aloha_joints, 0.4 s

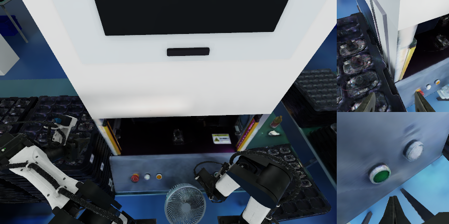R joints 42 102 16 5 34 72, 201 -179 152, 47 -34 -82, -56 -83 2, 0. L joints 57 85 85 -79 54 76, 265 386 500, 74 -36 -57, -43 -90 2, 48. Camera -65 72 1045, 63 -1 -77, -3 -100 -1
[0.991, 1.491, 1.491, -1.385, 0.949, 1.325, 0.51, 0.727, 1.782, 0.277, 0.090, 0.597, 1.262, 0.00]

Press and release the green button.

[0.991, 1.491, 1.491, -1.385, 0.949, 1.325, 0.51, 0.725, 1.767, 0.275, 0.088, 0.597, 1.260, 0.00]
